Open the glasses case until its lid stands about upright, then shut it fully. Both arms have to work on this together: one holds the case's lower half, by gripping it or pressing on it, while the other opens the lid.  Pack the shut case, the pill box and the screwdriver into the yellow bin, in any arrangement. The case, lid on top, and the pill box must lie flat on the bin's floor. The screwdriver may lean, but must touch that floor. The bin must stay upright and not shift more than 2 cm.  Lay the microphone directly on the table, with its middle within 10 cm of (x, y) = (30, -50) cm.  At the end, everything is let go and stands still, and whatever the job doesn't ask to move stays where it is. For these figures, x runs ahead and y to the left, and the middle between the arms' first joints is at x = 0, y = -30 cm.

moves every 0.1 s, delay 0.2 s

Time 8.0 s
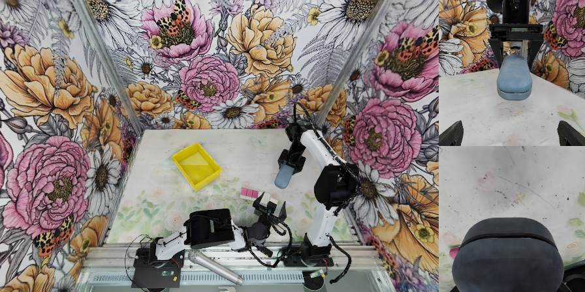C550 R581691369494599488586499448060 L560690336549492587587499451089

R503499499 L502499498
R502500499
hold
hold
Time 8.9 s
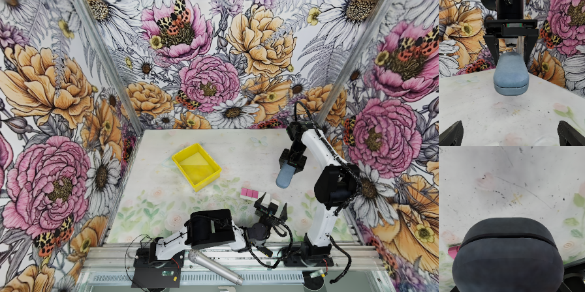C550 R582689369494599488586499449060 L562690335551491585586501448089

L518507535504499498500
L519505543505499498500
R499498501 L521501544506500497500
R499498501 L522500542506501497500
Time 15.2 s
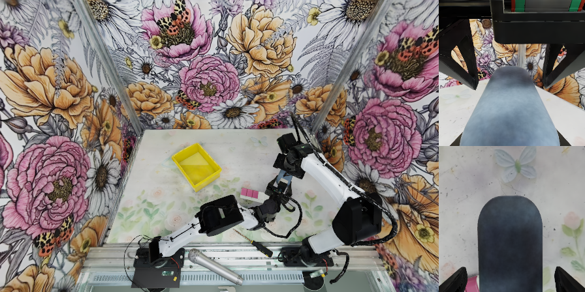C550 R581685368522591535586499449082 L576691359551487585586501449060

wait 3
R500502500
R500504500
R500504500
R500504500
R500504500500500500494
R500504500500500500494
R500504500499500500488
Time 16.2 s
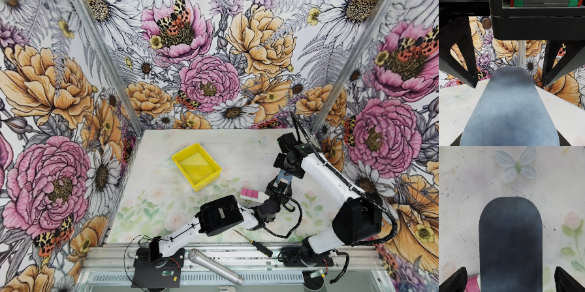C550 R581685368522591535586499449082 L576691359551487585586501449060

R501504499499500500488
R501503499499500500488
R501502499499500500488
R500500499501500502488
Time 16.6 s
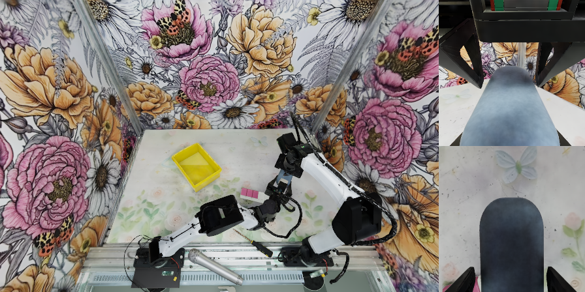C550 R581685368522591536586499449067 L576691359551487585586501449060

R500499499503500505488
R500497499507500512494
R500492498510499518494 L502497500
R500487498515499526494 L501494501
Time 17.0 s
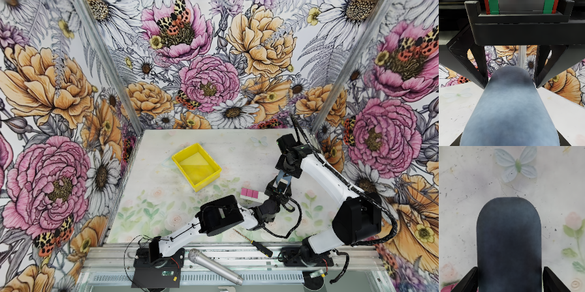C550 R581686368522591535586499449060 L576692359551488585586502449060

R499484500518498530504 L499493502
R498484500520498532500 L499493502500498497490
R497484502521497533500 L498493503500498497490
R497485503522497534500 L497493504500497497490
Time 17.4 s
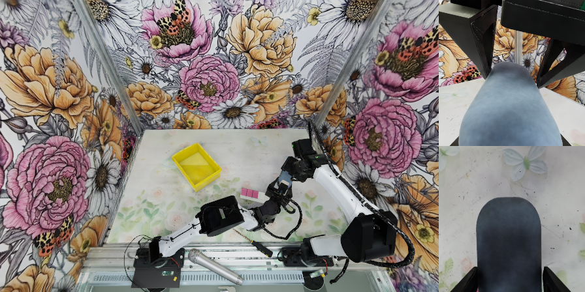C550 R583686366505589545582522448060 L577693358553489584585503447060

R497485503522496534500 L497493504500497497490
R497485503522497534500 L497492504500497497490
R497484502522497534500 L496491504500497496490
R498485501522497534500 L497490504500498496490
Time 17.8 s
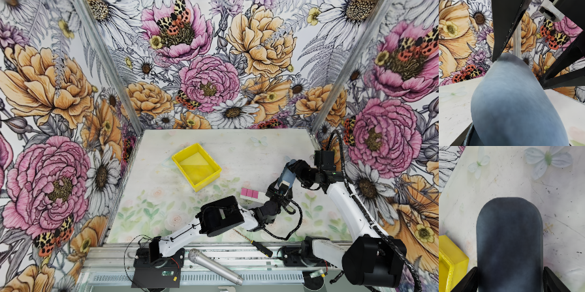C550 R586684365475573563567560456060 L578694357554490584584504446060

R500485500522498535500 L498490503501499496490
R501486499521498535500 L499490502501499496490
R502487499521498534500 L499490501501500496490
R503488498519498531500 L500490500501501496490
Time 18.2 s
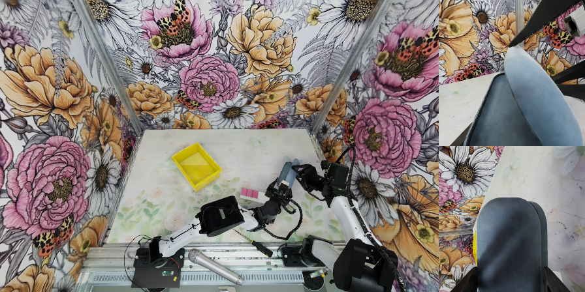C550 R587683364457550575546584470060 L577694358552490585585504448060

R503489498517498528500 L501491500501501496490
R501488498513498521500 L502491499501502496490
R501488498511498516500 L502491499501502497490
R501489498506499509500 L502491498501502496490
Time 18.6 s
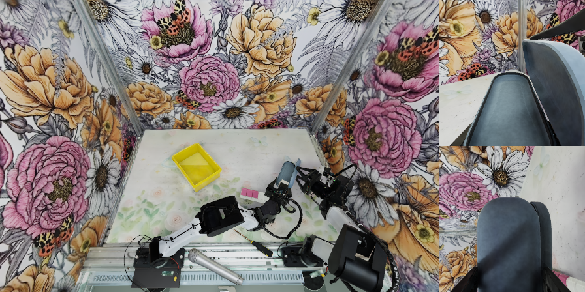C550 R588683364445516582513599490060 L576694359550490586586504450060

R501491498504500505500 L503492497501502497490
R500493498502500503500 L503494497501502498490
R500498498 L503499496
R501502498 L503501496
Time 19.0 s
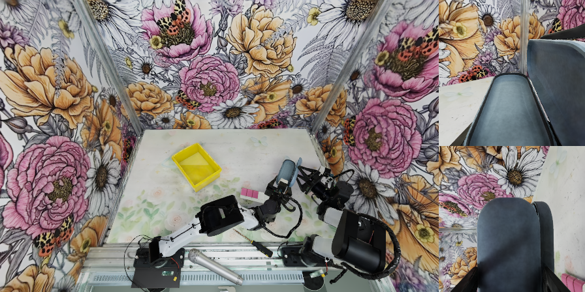C550 R589680364444505582504600497060 L576692360549488586587501450060

R501504499497500502500 L503503496500502503490
R501505499497500502500 L503504497500502503490
R500504500497500501500 L502503497500502503490
R500504500 L502504498
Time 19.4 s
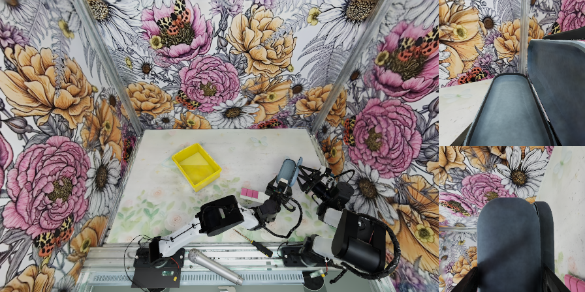C550 R589679364444503583504600499060 L576691360550487586587500450060

R500504500 L501504498
R499504500 L501503498
R499502500 L500502499
hold
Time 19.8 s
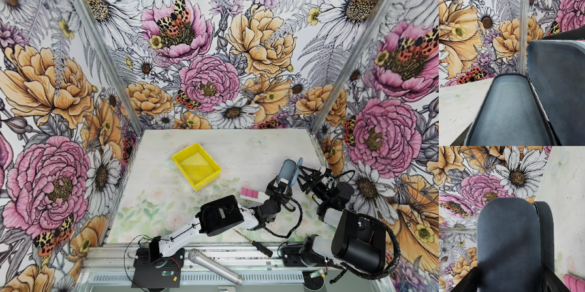C550 R589679364444504583503600498060 L576691359550487586586500449060

hold
hold
R499497500
R499497500
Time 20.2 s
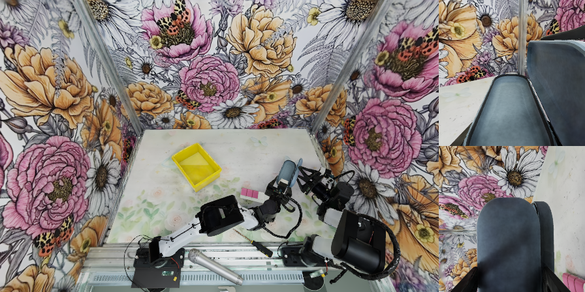C550 R589681364444505583503600496060 L576692359551488585586501449060

R500497500
R500497500
R500497500
R499497500
R499497501500499498500
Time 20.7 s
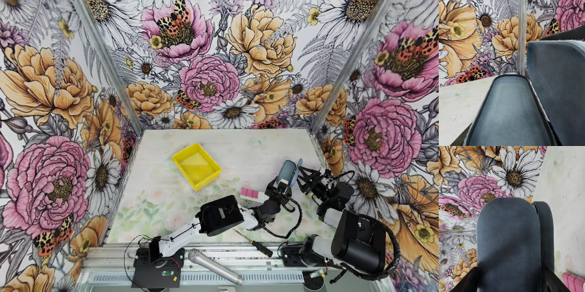C550 R589681364444505583502600495060 L576692359551488585586502449060

R499497501499499495500
R497497502495500489500
R496500503491500483500
R494503505486500476500 L500505500
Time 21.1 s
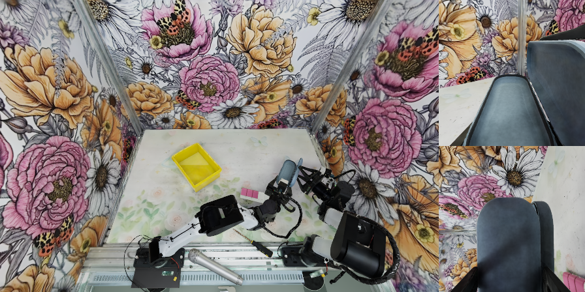C550 R589680364444506583503600495060 L576691359551488585586502449060

R494510505482501470500 L501510500
R494516504479502467500 L502514498498500503490
R496519501478503465500 L504515496498500504490
R497520499477503464500 L505515495498501504490
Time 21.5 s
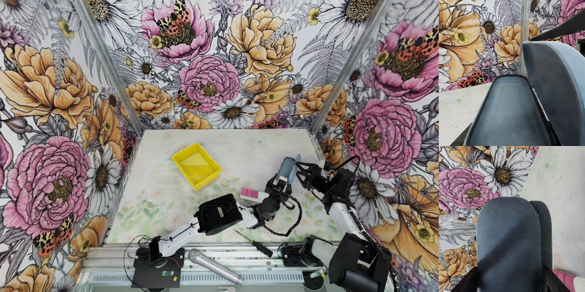C550 R586676366446526580525596486060 L575687361550485585586499450060

R498521498477502464500 L505515494499501504490
R499521498477502464500 L505514495499501504490
R499521498477501464500 L505513495499501503490
R500519497478501465500 L504511495
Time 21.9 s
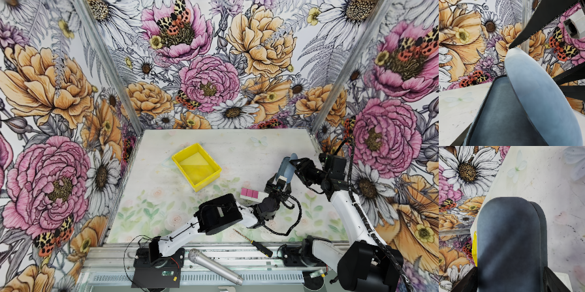C550 R584677368461557572554578468060 L575688361549486586587499450060

R499516498479501466500 L503508497
R499512499481501467500 L503504498
R498508500482501467500
R499506501485501471500 L500499501
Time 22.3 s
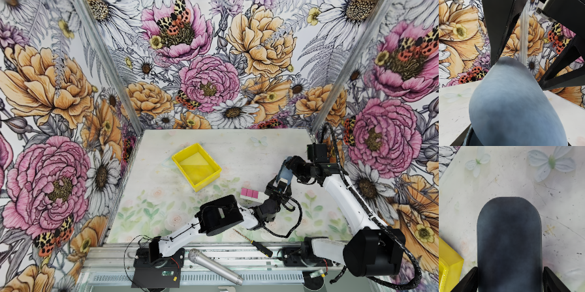C550 R582682368483580558575549455060 L576691360550488586587501450060

R499503502487500474500 L500497502
R500501502492500481500 L500497502
R499499502495500486500 L499497503
R499497503498500492529 L499497503
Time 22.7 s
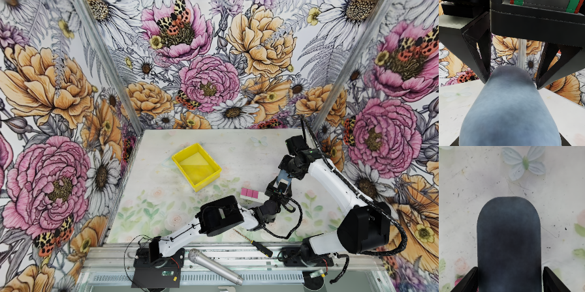C550 R582686367513591539585510449060 L576692359551488585586502449060

R497497504500499496529 L498497504
R497497505501499498518 L496498506
R500496506502499498500 L492501508499496500490
R501497508504499497500 L491503508499495501490
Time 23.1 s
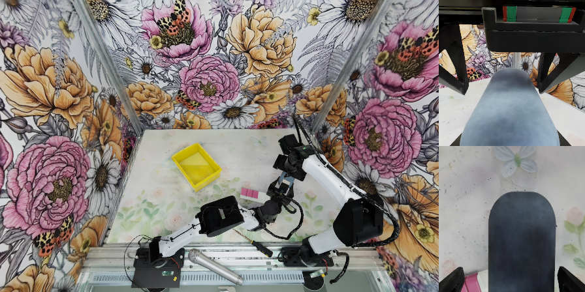C550 R581686367519592534585501448087 L578690357554487583584501446060

R501497509506498496500 L492503506499496501490
R502503511508498493500 L493503506499496501490
R504509512510498491500 L493503505499497501490
R505510510510499491500 L494503504
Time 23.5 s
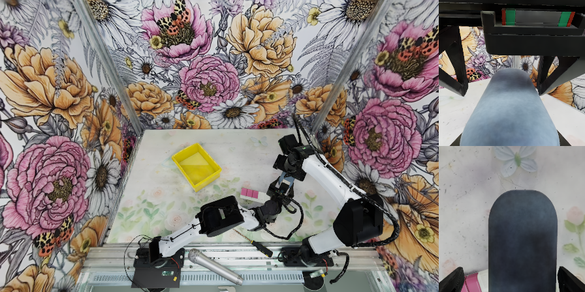C550 R581687367519592534585501448087 L578690358553487583584501446060

R506504511510499492500 L496503503
R505495512510500494500 L497502502
R505491511509500495500
R505491508507500496494
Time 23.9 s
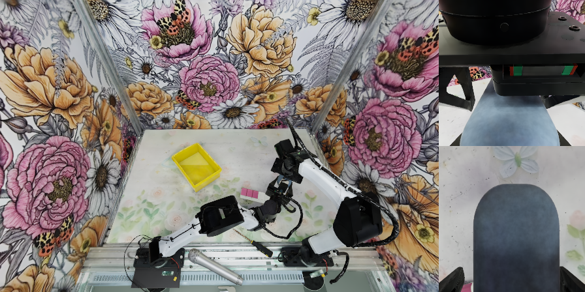C550 R581692367523590537586498449087 L577691359551487585586501448060

R505492506506499496494
R504493505505499496488 L501498499
R504493505505499497488 L501498500
R504494504504499497488 L501498500
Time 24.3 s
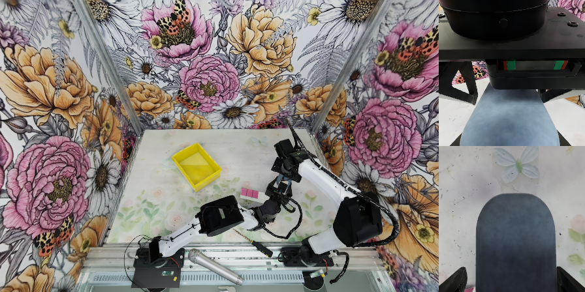C550 R581692369524589539586499449080 L577692359551488585586501449060

R503496502503499498488 L501498500
R501499501501499498488 L501498500
R500499501501499499488 L501498499
R499500502501500500488 L502498498
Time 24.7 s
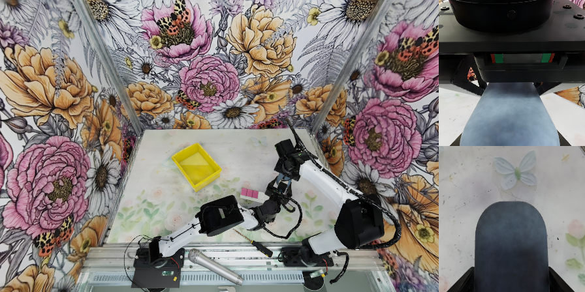C550 R582690369527587542586499449062 L576692359551488585586501449060

R499500502501500500494 L501498498
R499500501500500500494 L501498498
R499500501500500500494 L502498498
R499500501500500500504 L501498499
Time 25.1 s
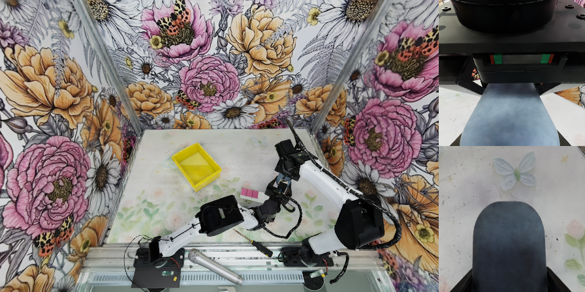C550 R582690369527586543586498449060 L576692359551488585586501449060

L501498499
L501498499
L501498499
L501499499500500500521
L501499500500500500521
L501499500500500500515
hold
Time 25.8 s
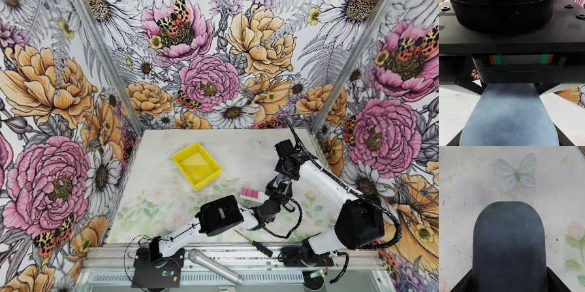C550 R582690369527586543586498449060 L576692359551488585586501449072

L497497495
L494496490
L486493476
L479491463
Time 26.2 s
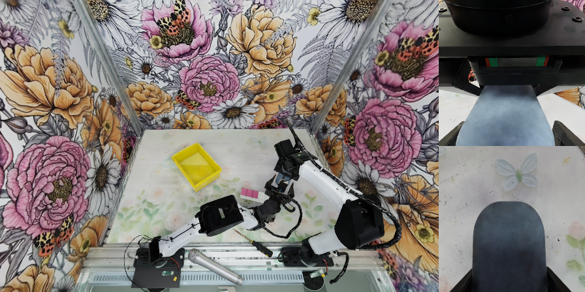C550 R582690370527586543586499450060 L576691359551488585586501449079

L470490457499500502500
L464487459498499504500
R494496501500498501500 L454489470494501513500
R487493502500496502500 L448494478490503521500
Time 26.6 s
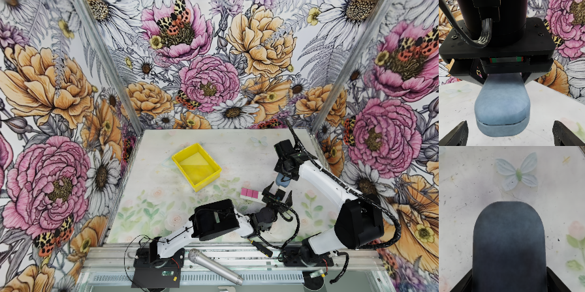C550 R582690370527586543586498450060 L570689347555491583584504445079

R468493505500491505500 L440504482486507531500
R450496507499486507500 L438514482482512538500
R430500508498480509500 L436529481480517545507
R420502509498476511500 L433540479478521550507
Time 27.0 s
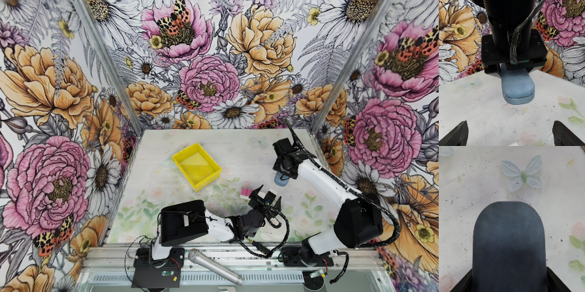C550 R578688371524586545588500453060 L553679338560507580579513440079

R414501510499474512500 L431550475477525552509
R412499512501474514500 L427556471477528554506
R410497514503473514500 L425556467476532553505
R408496515504473515500 L425549464476535551500
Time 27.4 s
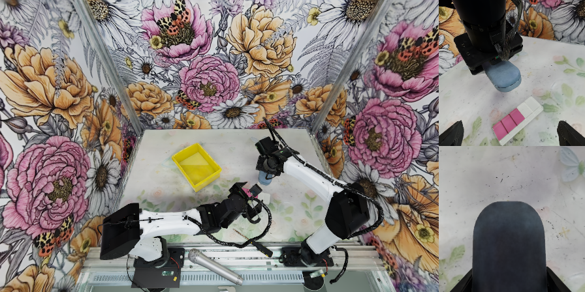C550 R554689374507589546596506474060 L533675334566539564559526424090

R407495515505472515500 L426536462475539545500
R406494515507472515500 L425529459474541541500
R405492515508472515500 L429525458474541536500
R404491514509472516500 L434522457474540531500
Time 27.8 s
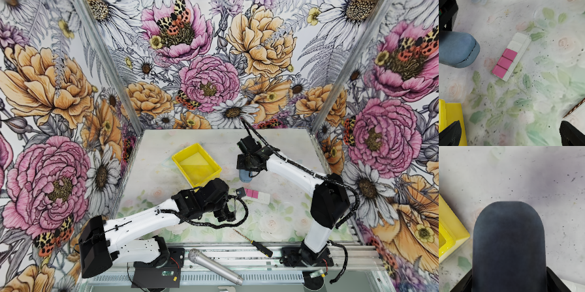C550 R528691378486587546599516499060 L511682329555575536523527407092

R403489514511472517500 L450519461477533523500
R404488514512472517500 L462518467480526518500
R403487513513472517500 L478515475485518512500
R402485513514472518500 L488510484489512508500
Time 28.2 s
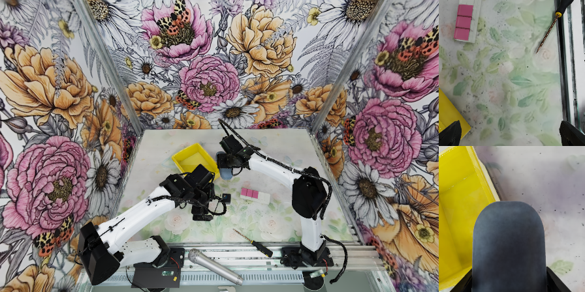C550 R502692383465582545593526525060 L493684322540591506489512401092

R410483511514474517500 L494508490492507505500
R418482508514476516500 L497507494493504505500
R437481505512481514500 L498507495494502504500
R452481502510485512500 L498507497494501504500
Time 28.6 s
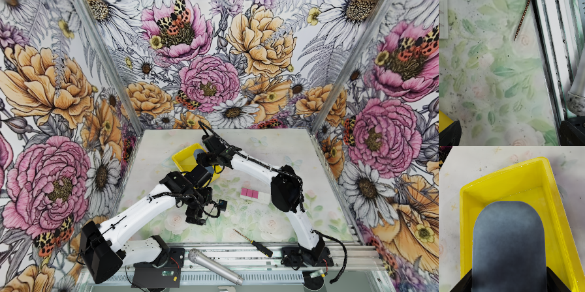C550 R476694388447573543582532548060 L489686318535594497477505403092

R470481500507489509500 L498507497495500503500
R480480500505492508500 L499504498496500502500
R485481498504494507500
R487484498503495507500
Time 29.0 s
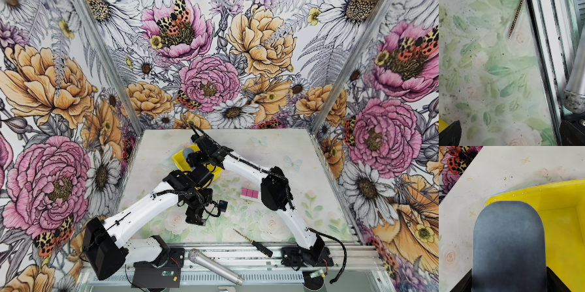C550 R465693389438567541574533558060 L489687317532594492475500403092

R488485498503495507500
R488485498503495507500
R489487498503496506500
R492489499502497504500
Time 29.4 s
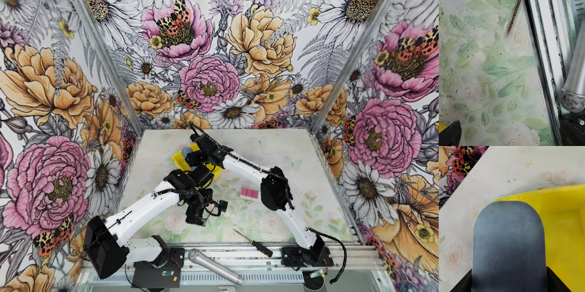C550 R463692389436566540573534560060 L489688317532594491475499403092

R495492499502498503500
R497494499
R498497499
hold
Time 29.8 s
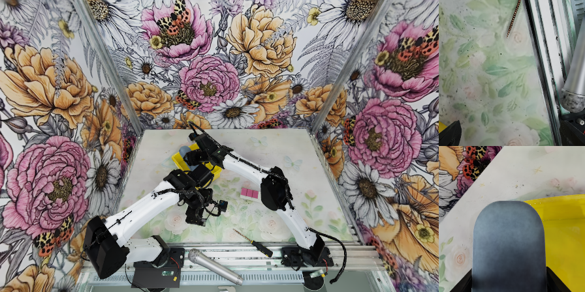C550 R461690389433563539570535563060 L489688317532594491475499403092

hold
hold
R502500500
R502500500
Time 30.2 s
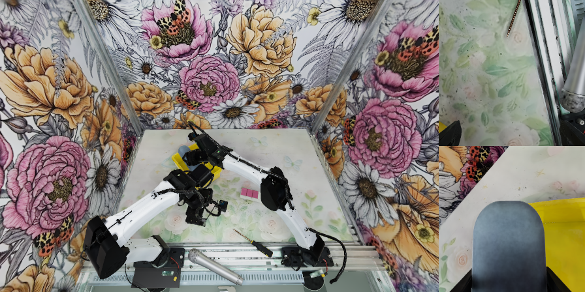C550 R460689389432561540568536564060 L489688317532594491475499403092

R502500500
R502500500
R502500500
R502500500
R502500500
R502503500499501498500
R502505499498500497500
R503515498495500493500
R503525497493499490500
R502540497491499488500
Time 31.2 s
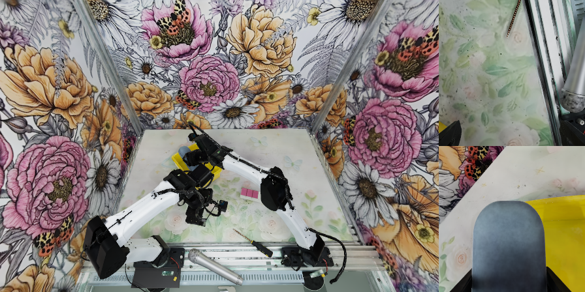C550 R461690388432563539569535563060 L489688317532594491475499403092

R504561494489499485500
R507574492489499485500
R507575492490499487500
R505562494494499492500
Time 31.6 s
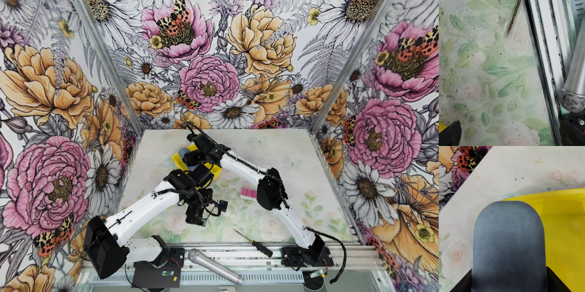C550 R460693389435567536570534562060 L489688317532594491475499403092

R503552496496499495500
R501540498498499497500
R498529500
R497521500
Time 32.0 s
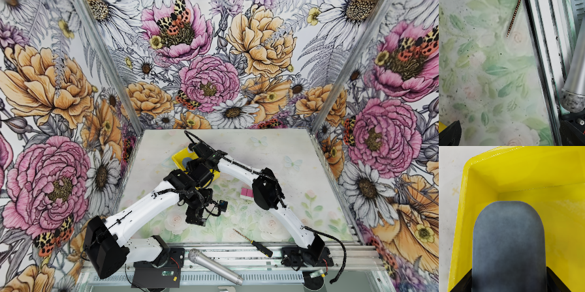C550 R463711387442576530573532560060 L489688317532594491475499403092

R498519500
R499520499
R500520498498500498500
R500520498498500497514
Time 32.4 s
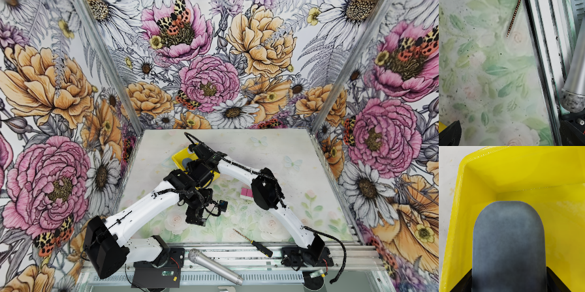C550 R462712387441575531573532561060 L489688317532594491475499403092

R500520497498500497507
R501518497498500497500
R502515498498500497500
R502509499
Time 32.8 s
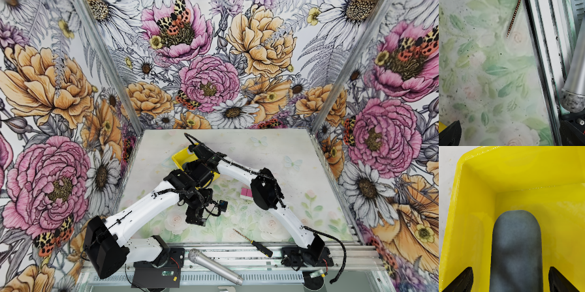C550 R462714387441575531573532561069 L489688317532594491475499403092

R502503500
hold
R501497500
R501497500
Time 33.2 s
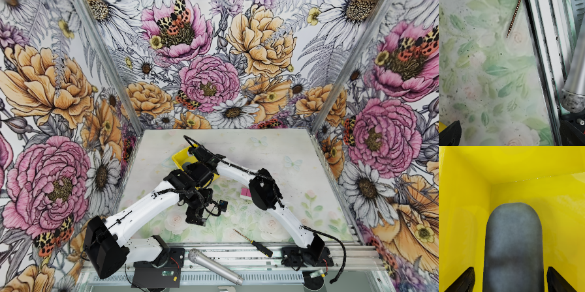C550 R462717386443576529573532561067 L489688317532594491475499403092

R501498500
hold
hold
hold
